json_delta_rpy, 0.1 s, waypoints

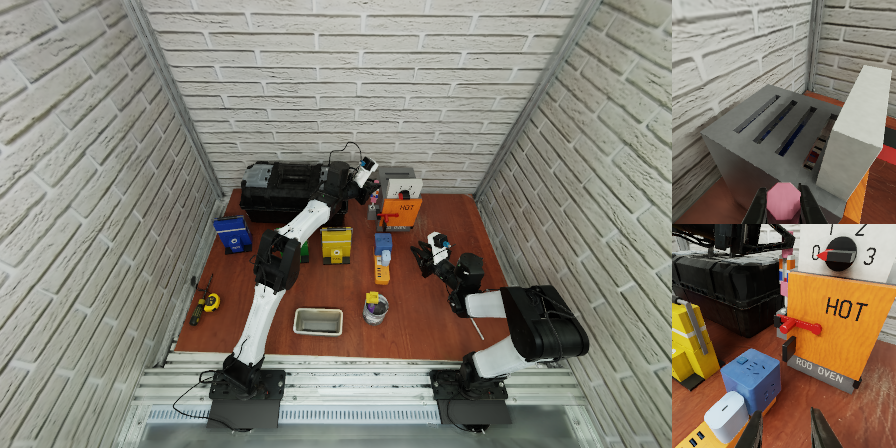R 372 -205 146, 83 53 -15, 54 -84 1, 29. L 576 -74 231, 51 -82 -24, -85 -53 0, 18. Camera -117 68 885, 62 0 -78, 0 -100 1

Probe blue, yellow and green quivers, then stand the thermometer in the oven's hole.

{"right": {"position": {"x": 0.4, "y": -0.5, "z": -0.8}, "rotation": {"roll": -0.1, "pitch": -0.1, "yaw": 0.1}}, "left": {"position": {"x": 0.7, "y": 0.2, "z": -2.9}, "rotation": {"roll": 0.0, "pitch": 0.4, "yaw": 0.3}, "grip": 0.06}}
